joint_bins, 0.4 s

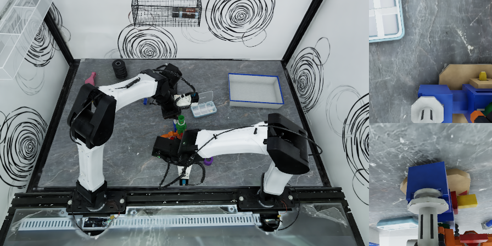R joints 75 99 64 -48 32 -103, 172 -12 95, 55 -2 -84, 7 100 2, 15. L joints -36 113 87 -49 15 43, 321 16 98, 5 -36 -93, -99 -16 1, 15. Camera -196 20 860, 53 -4 -85, -3 -100 3

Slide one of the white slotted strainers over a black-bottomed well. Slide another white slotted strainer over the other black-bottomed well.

125 128 129 129 128 125 0 126 124 123 129 128 126 0
